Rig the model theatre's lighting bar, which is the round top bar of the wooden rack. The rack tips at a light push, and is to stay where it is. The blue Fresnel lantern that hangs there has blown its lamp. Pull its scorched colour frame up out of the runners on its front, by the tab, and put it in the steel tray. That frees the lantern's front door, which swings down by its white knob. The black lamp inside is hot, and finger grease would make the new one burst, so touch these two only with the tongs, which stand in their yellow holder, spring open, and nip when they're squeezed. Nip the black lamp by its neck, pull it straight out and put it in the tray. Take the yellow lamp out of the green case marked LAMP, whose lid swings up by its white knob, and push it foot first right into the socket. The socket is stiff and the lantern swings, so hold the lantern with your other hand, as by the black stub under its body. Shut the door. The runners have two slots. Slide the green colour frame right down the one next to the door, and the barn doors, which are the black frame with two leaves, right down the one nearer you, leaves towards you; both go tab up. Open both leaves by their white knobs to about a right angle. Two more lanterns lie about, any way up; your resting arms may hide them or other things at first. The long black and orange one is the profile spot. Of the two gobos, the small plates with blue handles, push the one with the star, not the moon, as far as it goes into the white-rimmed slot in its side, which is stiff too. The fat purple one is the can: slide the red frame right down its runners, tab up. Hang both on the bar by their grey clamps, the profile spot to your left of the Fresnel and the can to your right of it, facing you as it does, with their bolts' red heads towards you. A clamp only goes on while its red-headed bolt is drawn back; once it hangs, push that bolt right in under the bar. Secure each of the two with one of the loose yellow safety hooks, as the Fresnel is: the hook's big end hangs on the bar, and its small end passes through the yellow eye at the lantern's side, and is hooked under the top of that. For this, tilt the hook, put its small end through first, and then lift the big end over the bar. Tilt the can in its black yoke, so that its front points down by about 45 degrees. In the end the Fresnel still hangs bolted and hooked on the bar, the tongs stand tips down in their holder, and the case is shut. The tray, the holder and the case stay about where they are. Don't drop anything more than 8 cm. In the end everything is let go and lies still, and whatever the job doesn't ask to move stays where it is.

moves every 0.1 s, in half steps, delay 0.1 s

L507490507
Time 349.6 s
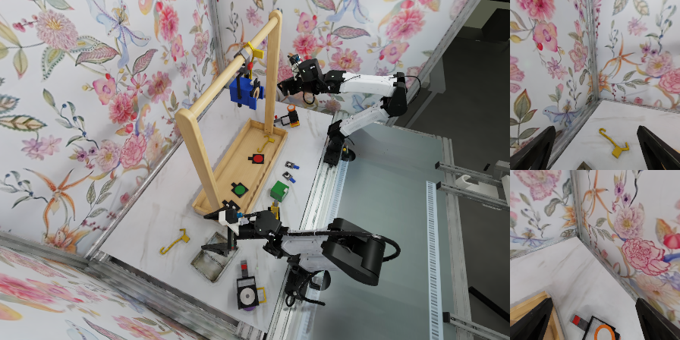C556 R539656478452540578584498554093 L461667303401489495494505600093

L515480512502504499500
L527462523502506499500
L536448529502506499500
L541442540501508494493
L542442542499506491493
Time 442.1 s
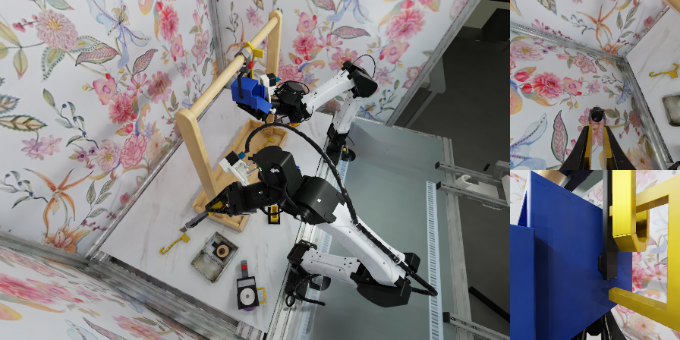C556 R487623399415460466462502593014 L473623300408537490531588537018

L494592480504492459500
L496596479507490457500
L498580479506490462500
L498586479509490460500
L498592479513488458500
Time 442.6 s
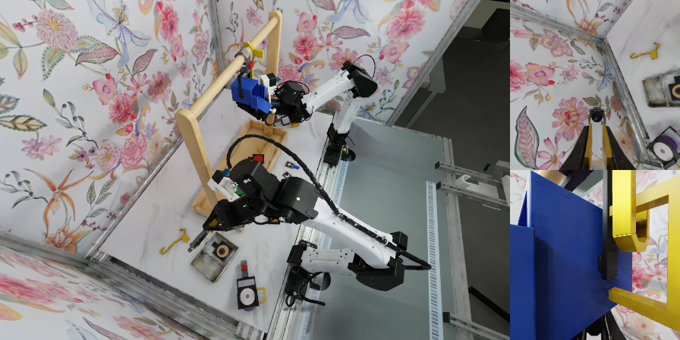C556 R487623399415460466462502593014 L471637295420557483547578542018

L488598479517484457500
L481604486519486456500
L473604496524488460500
L471602500526488463500
L476584504525490469500
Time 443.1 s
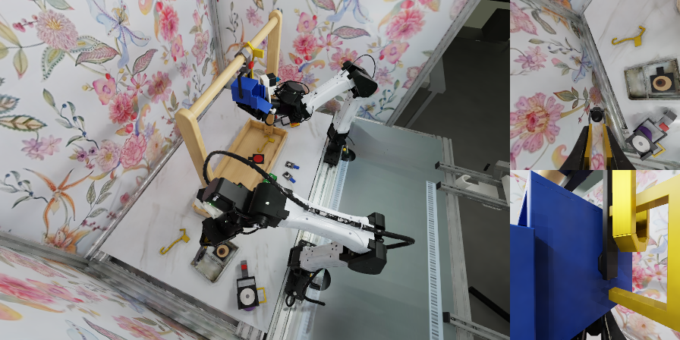C556 R487623399415460466462502593014 L466654290438576481557561555018

L473582506529490471500
L471582507533488473500
L477568506527490479500
L478570510532490476500
L479574512537490476500
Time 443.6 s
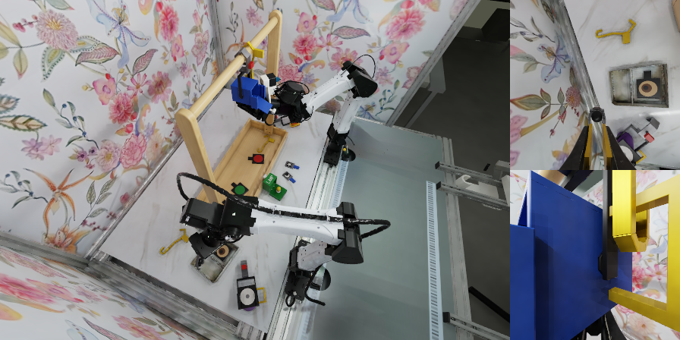C556 R487623399415460466462502593014 L460669289454588490561540569018

L484560508530492480500
L484554513533494481500
L486548519537496483500
L489542517532496483500
L489540517532496483500
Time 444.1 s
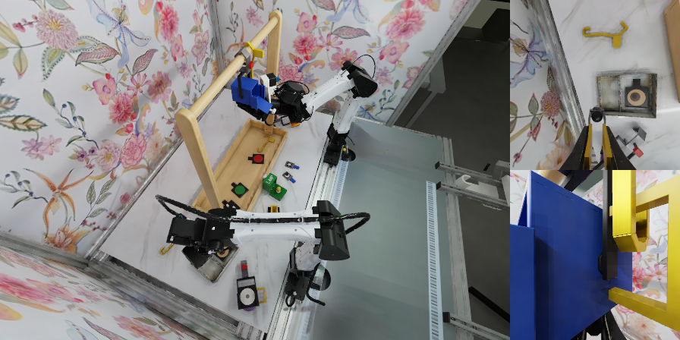C556 R487623399415460466462502593014 L457679289464593502559521578018

L491532518532498486500
L494522516527498489500
L493520514523500492500
L496516515520500494500
L496518512517500493500
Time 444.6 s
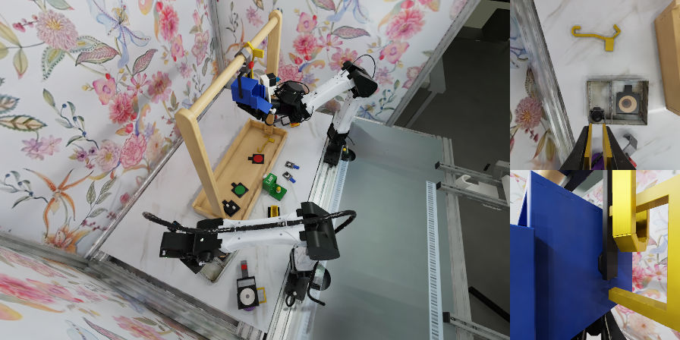C556 R487623399415460466462502593014 L455685290469594515558506581018

L499522510514500493500
L504526509510500493500
L506528508510500493500
L509532506509502492500
L509526506506502491500
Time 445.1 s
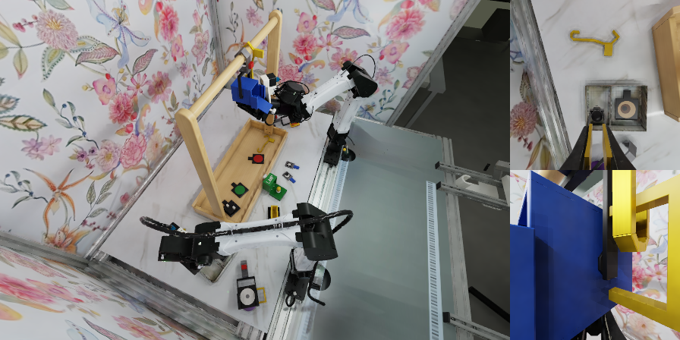C556 R487623399415460466462502593014 L454687291469593518557503582018

L509522506506502491500
L510520508506502491500
L512518507506502491500
L512520507506502491500
L512520507506502491500
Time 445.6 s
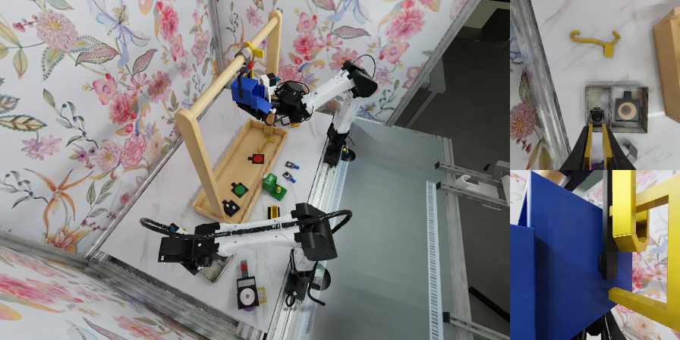C556 R487623399415460466462502593014 L453687291468593519557503582018

L513520506505502489500
L513518506505502489500
L513518506505502489500
L513518506505502489500
L513518506505502489500
L513518506505502489500
L513516506504502492500
